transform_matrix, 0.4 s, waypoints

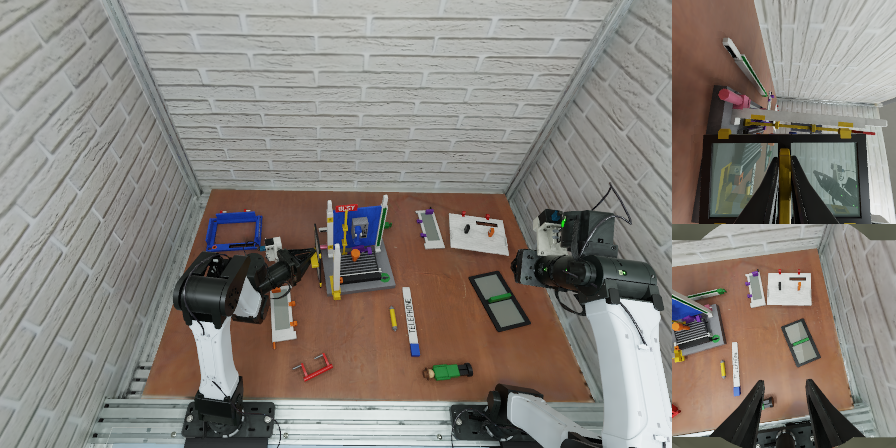R 248 -339 291, 56 -7 -83, -14 -99 -1, 42. L 396 138 108, 64 -77 -7, 9 -2 100, 10. Camera -121 68 897, 62 0 -78, 1 -100 1
right matrix: 0.818 -0.143 0.556 0.248 -0.123 -0.990 -0.075 -0.339 0.561 -0.007 -0.828 0.291; gripper: 0.042
left matrix: 0.763 0.093 0.639 0.396 0.643 -0.016 -0.765 0.138 -0.061 0.996 -0.072 0.108; gripper: 0.010

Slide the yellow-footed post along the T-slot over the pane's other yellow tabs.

right gripper: 0.043
left matrix: 0.794 0.006 0.609 0.399 0.608 0.007 -0.794 0.119 -0.009 1.000 0.002 0.127; gripper: 0.000
